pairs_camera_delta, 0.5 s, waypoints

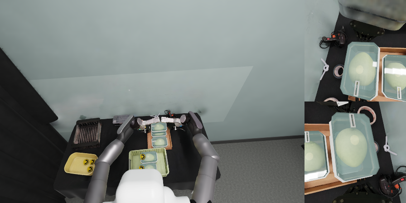R 132 217 1348, -48 31 82, 11 -91 41, 0. L -17 228 1349, 49 24 84, 26 88 -41, 0. Camera 1283, -3 -67 -75

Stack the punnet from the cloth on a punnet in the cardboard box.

R: position x=+13 y=-7 z=-9 rotation rx=-0.2 ry=-0.1 rz=+0.9 | L: position x=-13 y=-7 z=-13 rotation rx=-0.1 ry=+0.8 rz=-0.1
